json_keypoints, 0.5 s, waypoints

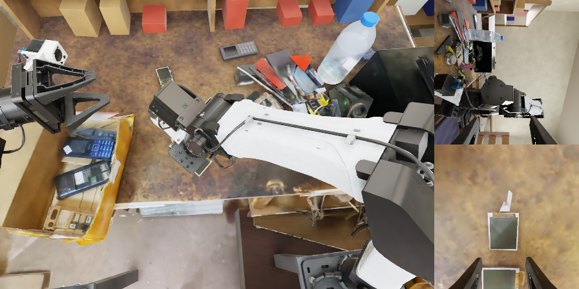R 293 -4 27, 20 18 -96, 71 -71 1, 50. L 332 132 237, 17 -99 0, 3 0 100, 57. Camera 86 -17 590, 36 -8 -93, -11 -99 4
{"right": {"points": [269.1, -25.7, 142.6, 268.6, 21.0, 26.7, 317.9, -28.3, 27.6]}, "left": {"points": [311.0, 250.6, 237.7, 332.8, 132.4, 275.8, 330.3, 132.4, 198.5]}}

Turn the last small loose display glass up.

{"right": {"points": [243.7, -50.6, 241.1, 246.1, -1.0, 126.4, 295.6, -50.5, 127.4]}, "left": {"points": [311.2, 250.7, 237.7, 333.0, 132.5, 276.2, 330.3, 132.4, 198.1]}}
